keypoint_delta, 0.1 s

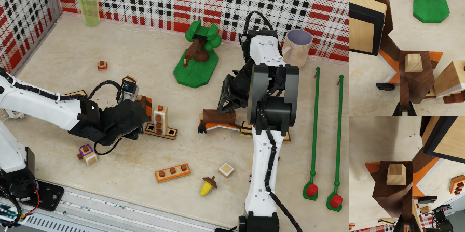R 140 861 739, -49 85 -17, -3 -21 -98, 8. L -115 856 707, 24 59 77, 95 2 -31, 8. Camera 952, 0 77 64, 100 0 0

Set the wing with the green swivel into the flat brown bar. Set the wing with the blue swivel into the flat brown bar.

R500500500500499492500502507 L510491505493481516507482510
